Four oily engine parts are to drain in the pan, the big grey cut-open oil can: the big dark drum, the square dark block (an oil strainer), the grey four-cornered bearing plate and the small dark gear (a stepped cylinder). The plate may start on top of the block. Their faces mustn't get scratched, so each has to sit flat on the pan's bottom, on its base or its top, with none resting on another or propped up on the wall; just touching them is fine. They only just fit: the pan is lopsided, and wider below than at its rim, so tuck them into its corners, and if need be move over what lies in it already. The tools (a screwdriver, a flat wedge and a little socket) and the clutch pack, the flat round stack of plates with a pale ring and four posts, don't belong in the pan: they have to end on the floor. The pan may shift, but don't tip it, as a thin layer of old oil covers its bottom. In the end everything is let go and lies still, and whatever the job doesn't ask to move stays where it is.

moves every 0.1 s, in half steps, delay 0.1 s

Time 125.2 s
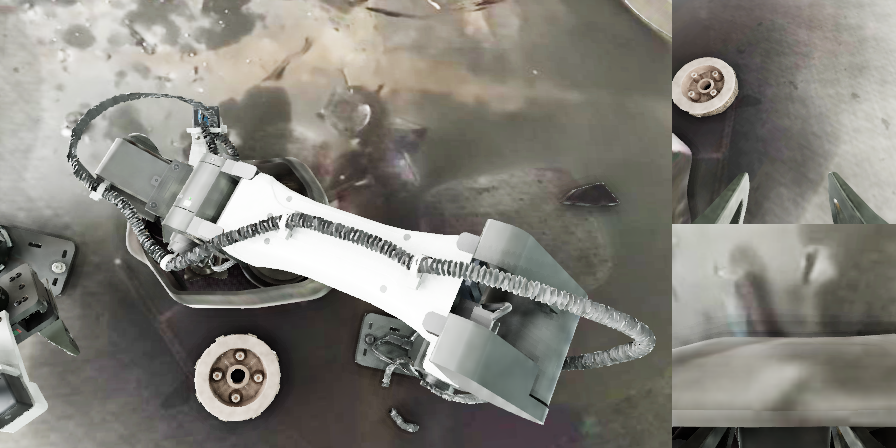C575 R499669281501597524600497509065 L460645233540572444420499441057

R496488504
R496488504
R496488504
R496470502
R496452502
R496424502
R504406500
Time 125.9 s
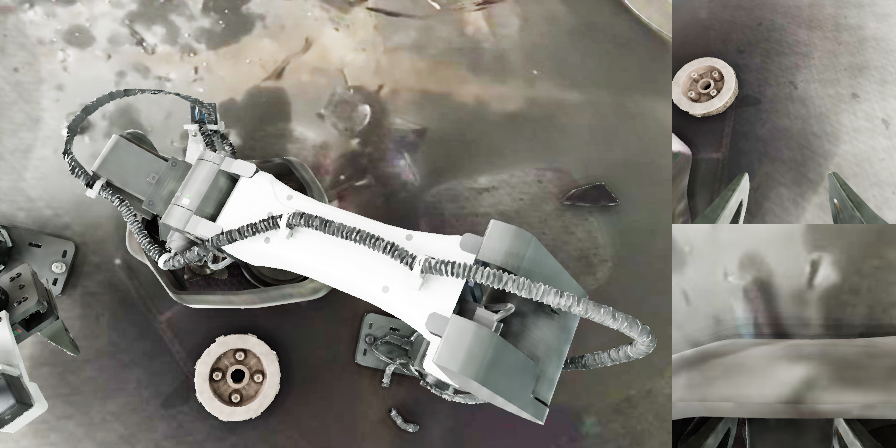C575 R497663282499597525600499509065 L460645233540572444420499441057

R509388493
R517382486
R529392473495500492500
R538402460493498489500
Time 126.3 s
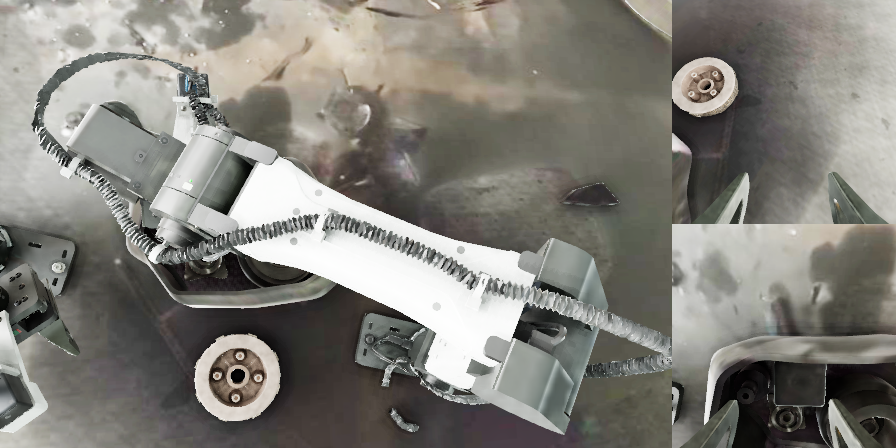C575 R494646283494596528600504509065 L460645233540572444420499441057

R545434451493500489500
R545460449493500489500
R543480451493500489500
R536490460495500490500
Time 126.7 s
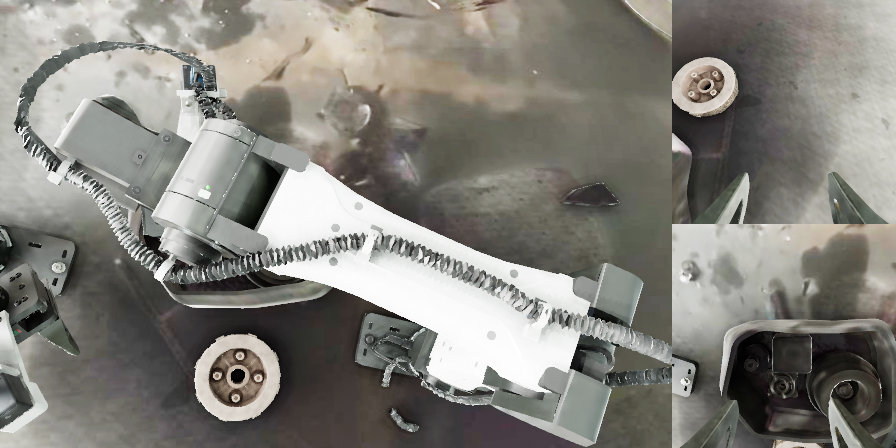C575 R497639278495596526600502509065 L460645233540572444420499441057

R531496468495502490500
R531500470495502492500
R533502470495502492500
R535504468497500492500
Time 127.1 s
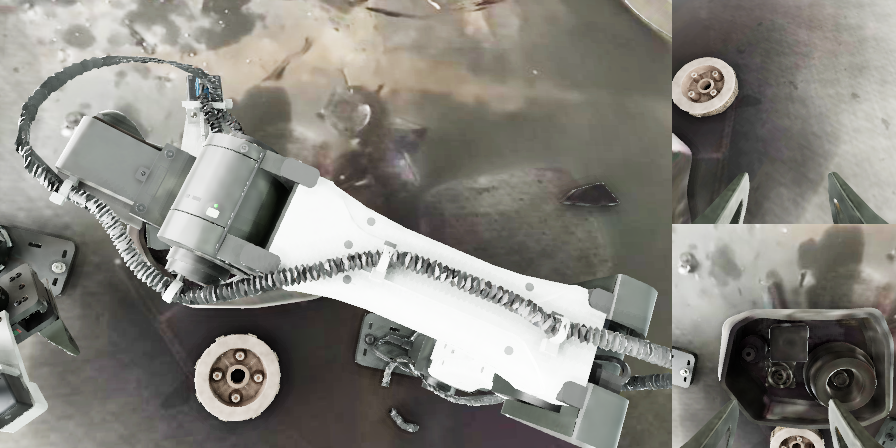C575 R498638276495596526600502509065 L460645233540572444420499441057

R532504466497500492500
R529504473497500492500
R526504481497500492500
R525504485497502490500
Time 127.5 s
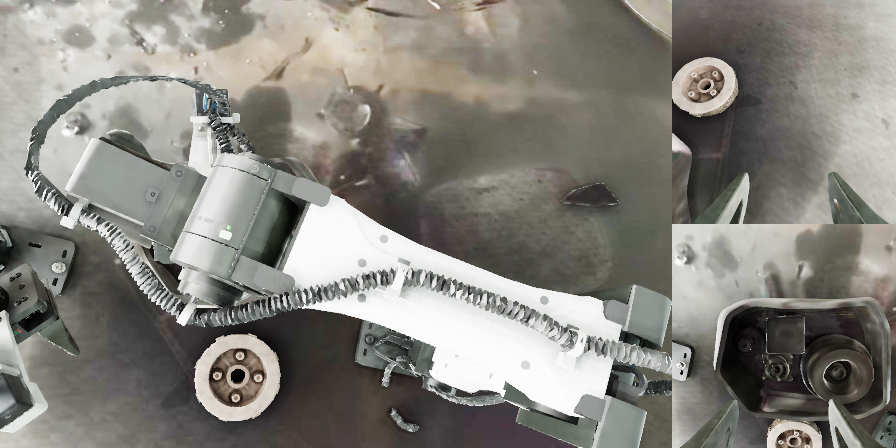C575 R499638273495596526600503509065 L460645233540572444420499441057

R525504487497500490500
R525504487497500490500
R523504487497500492500
R523504487497500492500
R523504487497500492500
R523504487497500492500
R523504487497500492500
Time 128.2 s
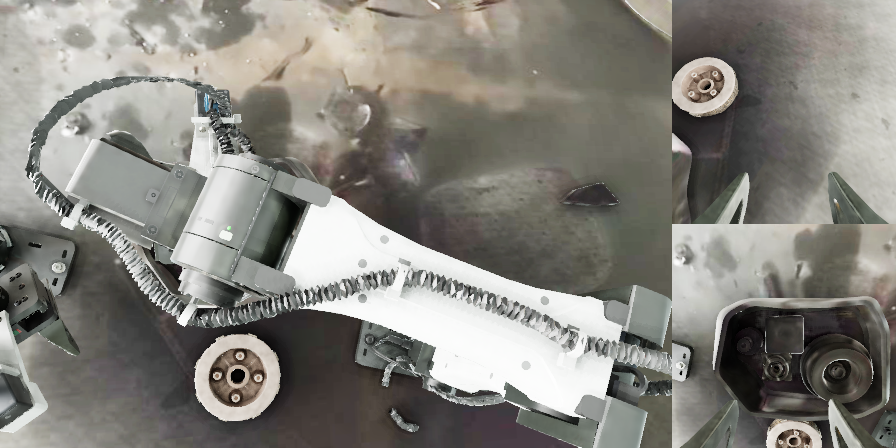C575 R500638273496597526600502509065 L460645233540572444420499441057

R521504488497500492500
R513502491497500494500
R507502493
R506502497
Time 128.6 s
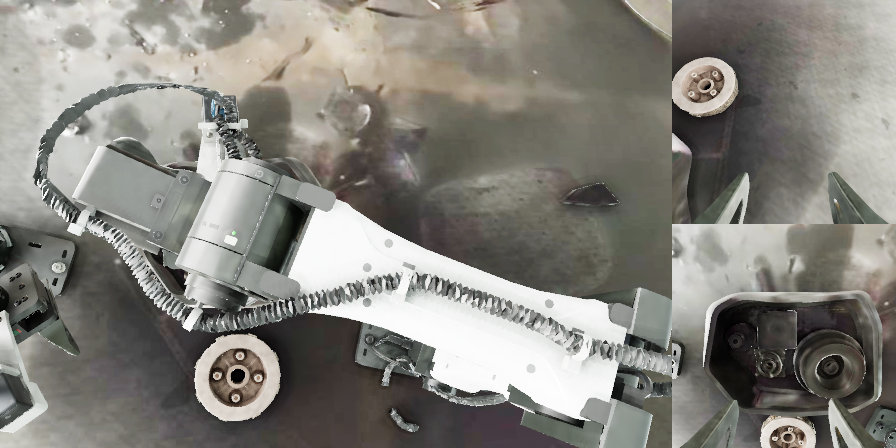C575 R502638272498597525600500509065 L460645233540572444420499441057

R504502498
R504502498
R504502498
R504502498
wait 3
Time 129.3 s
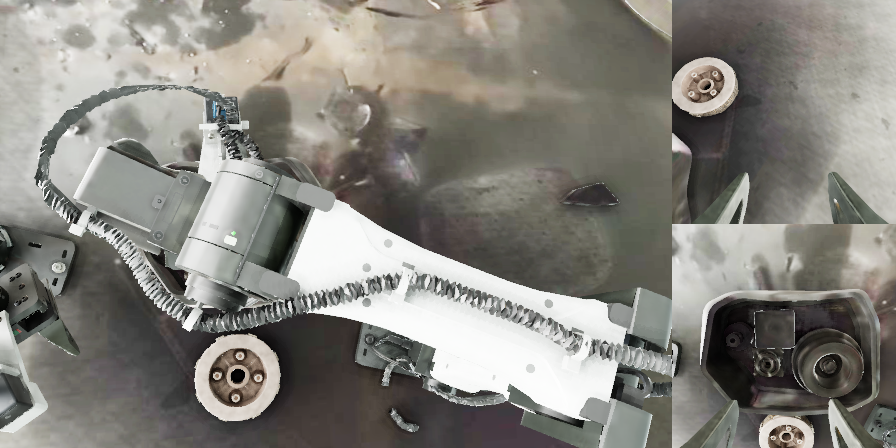C575 R502639272499597525600499509065 L460645233540572444420499441057

hold
hold
hold
hold
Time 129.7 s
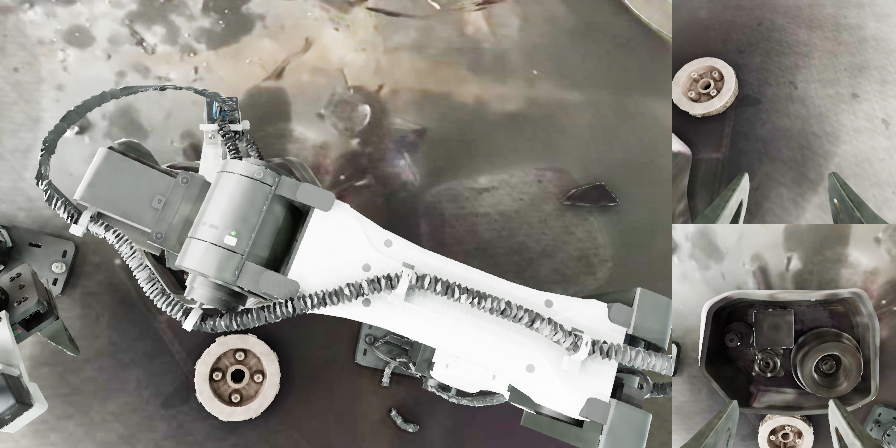C575 R503639271499597525600499509065 L460645233540572444420499441057

hold
hold
hold
hold
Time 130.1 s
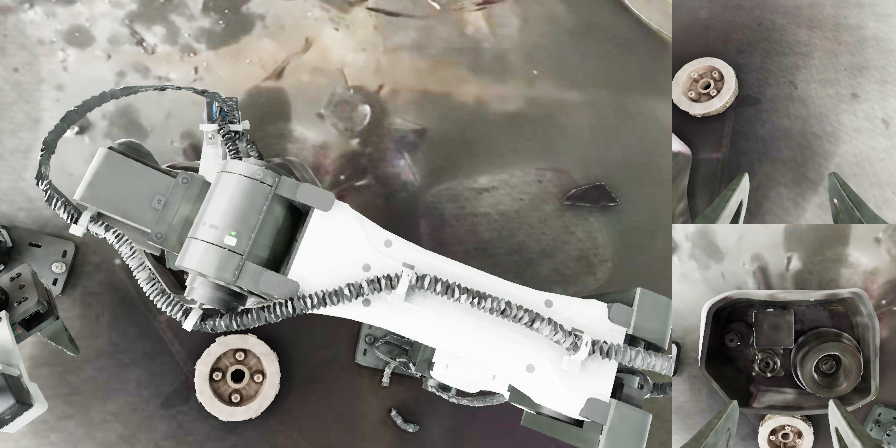C575 R502639271499597525600499509065 L460645233540572444420499441057

hold
hold
hold
hold
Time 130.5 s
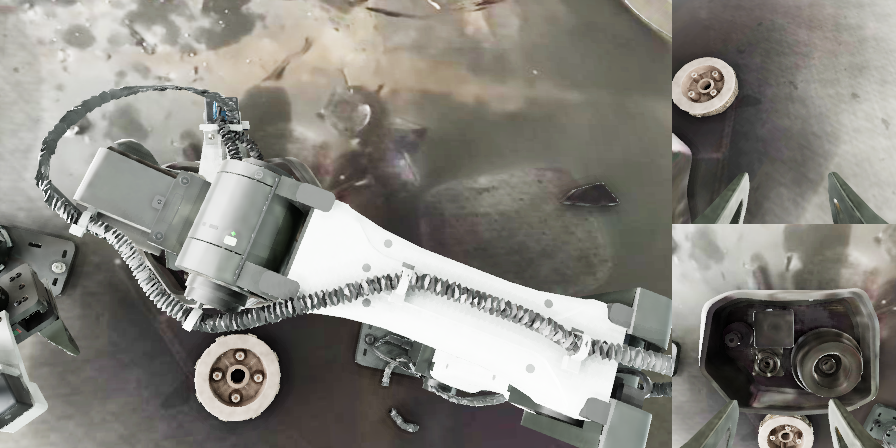C575 R502639271499597525600499509065 L460645233540572444420499441057

done
